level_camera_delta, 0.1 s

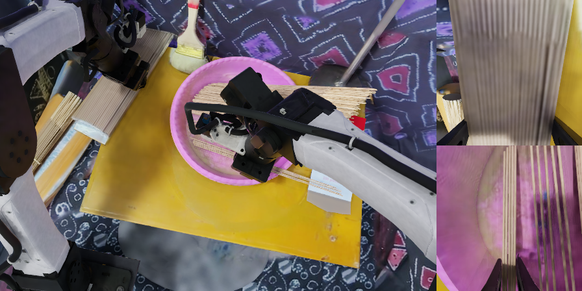R 56 638 181, -17 98 7, 41 1 91, 15. L -204 661 378, 8 99 14, 90 -1 -44, 84. Camera 675, 0 95 31, 100 0 0

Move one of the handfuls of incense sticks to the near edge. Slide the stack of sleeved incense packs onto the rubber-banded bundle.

R498498501500500501493 L499503498499499500496
